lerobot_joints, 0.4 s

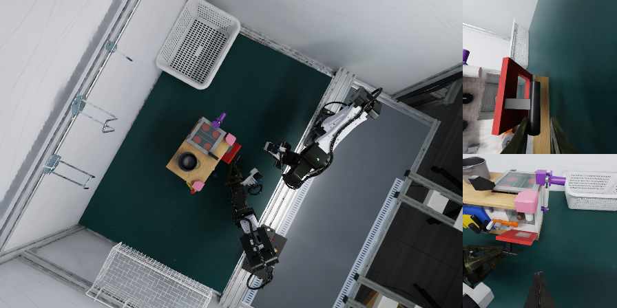R joints 75 70 50 -42 55 57, 200 -85 192, 87 6 -49, 6 -100 -2, 0. L joints -40 100 18 64 12 75, 277 34 69, 59 -75 -29, -39 5 -92, 27. Camera 286 43 1378, 2 -4 -100, -89 -46 0
{"right_j1.pos": 75.3, "right_j2.pos": 69.9, "right_j3.pos": 50.5, "right_j4.pos": -41.7, "right_j5.pos": 54.7, "right_j6.pos": 56.7, "right_grip.pos": 0, "left_j1.pos": -39.6, "left_j2.pos": 100.4, "left_j3.pos": 17.9, "left_j4.pos": 64.3, "left_j5.pos": 11.9, "left_j6.pos": 75.0, "left_grip.pos": 29}

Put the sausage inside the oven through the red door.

{"right_j1.pos": 75.3, "right_j2.pos": 70.0, "right_j3.pos": 49.9, "right_j4.pos": -41.7, "right_j5.pos": 54.7, "right_j6.pos": 56.2, "right_grip.pos": 0, "left_j1.pos": -38.6, "left_j2.pos": 92.0, "left_j3.pos": 22.8, "left_j4.pos": 50.1, "left_j5.pos": 12.8, "left_j6.pos": 75.8, "left_grip.pos": 19}
